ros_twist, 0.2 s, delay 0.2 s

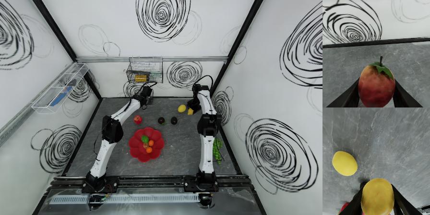R 479 -317 111, 5 7 -100, -82 -57 -8, 52. L 586 48 131, 70 -4 -71, -7 -100 -1, 54. Camera -57 -60 799, 64 -1 -77, -1 -100 0

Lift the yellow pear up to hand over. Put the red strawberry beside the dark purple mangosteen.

right_twist: {linear: {x: 0.000, y: 0.000, z: 0.000}, angular: {x: 0.00, y: 0.00, z: 0.00}}
right_gripper: {position: 0.011}
left_twist: {linear: {x: -0.118, y: -0.008, z: -0.053}, angular: {x: 0.01, y: 0.15, z: 0.01}}
left_gripper: {position: 0.014}
